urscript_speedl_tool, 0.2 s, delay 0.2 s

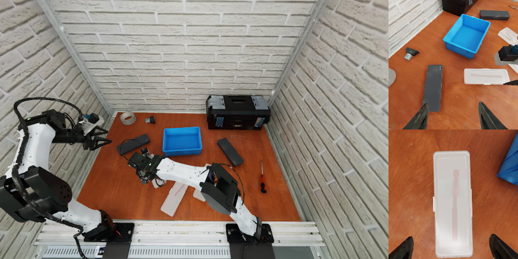R -201 711 300, -24 89 38, 86 1 52, 87. L -396 542 392, 65 63 43, 55 0 -83, 60. Camera 800, 1 78 63, 100 -1 0

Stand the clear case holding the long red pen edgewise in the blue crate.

speedl(in_tool([0.001, -0.001, 0.002, 0.00, 0.00, 0.00]), a=5) # right
rq_move(18) # right
speedl(in_tool([0.000, 0.000, 0.000, 0.01, -0.01, 0.00]), a=5) # left
rq_move(93) # left
